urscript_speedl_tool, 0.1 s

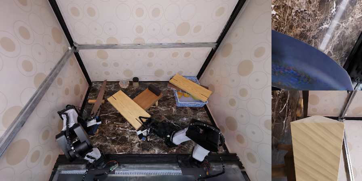R 31 743 364, -79 3 62, -2 -100 2, 19. L -317 790 288, 31 95 -10, 42 -23 -88, 28. Camera 891, -1 76 65, 100 1 0

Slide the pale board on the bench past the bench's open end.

speedl(in_tool([0.000, -0.043, -0.003, 0.09, 0.00, -0.03]), a=5) # right
rq_move(255) # right
speedl(in_tool([-0.001, -0.005, 0.002, -0.03, 0.01, -0.01]), a=5) # left
rq_move(255) # left
